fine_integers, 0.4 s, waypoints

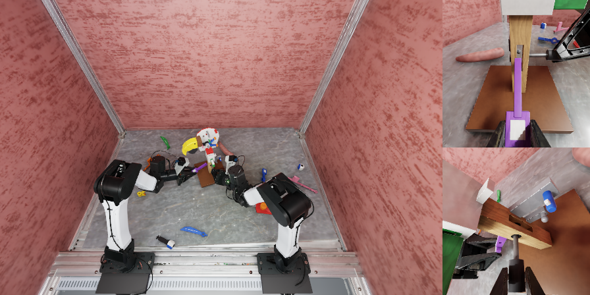R 377 -28 90, 67 64 -37, 24 -66 -71, 14. L 402 84 55, 35 -89 -28, -93 -36 -1, 23. Camera -124 -60 889, 64 0 -77, 0 -100 0
37665,-2807,9009,-20824,1075,-9646,1429,40177,8363,5549,17154,-11842,12985,2319

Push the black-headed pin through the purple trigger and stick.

37617,-2909,8963,-20780,1088,-9613,0,39980,7919,5497,17130,-11856,12959,0
